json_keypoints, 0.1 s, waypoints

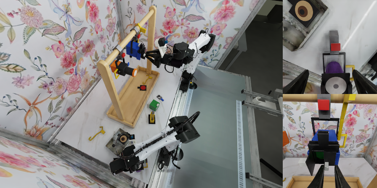R 284 -43 431, 100 -3 -1, -3 -100 3, 21. L 171 437 90, 8 -15 -98, -87 -50 1, 90. Camera 92 508 883, 22 -52 -83, -92 -38 -1
{"right": {"points": [163.8, -39.9, 431.6, 284.4, -22.5, 430.2, 283.2, -63.7, 431.3]}, "left": {"points": [161.4, 455.7, 208.0, 123.6, 410.0, 90.1, 218.7, 464.8, 89.5]}}

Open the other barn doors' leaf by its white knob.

{"right": {"points": [165.5, -35.5, 433.2, 286.0, -17.8, 431.6, 284.9, -59.3, 432.7]}, "left": {"points": [161.6, 455.6, 208.1, 123.7, 409.7, 90.3, 218.8, 465.4, 89.5]}}
